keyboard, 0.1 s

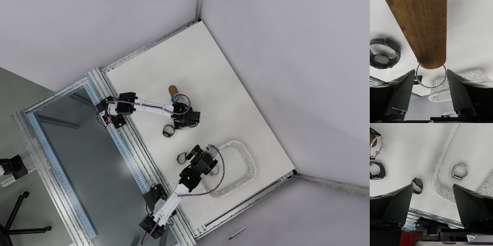R 99 1217 -42, 35 83 43, 77 0 -63, 85. L 23 1309 142, 13 99 0, 97 -13 23, 68. Camera 1397, 1 99 12, 100 -1 0

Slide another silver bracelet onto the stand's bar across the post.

R> x1 L> d1 f1 w1 x14
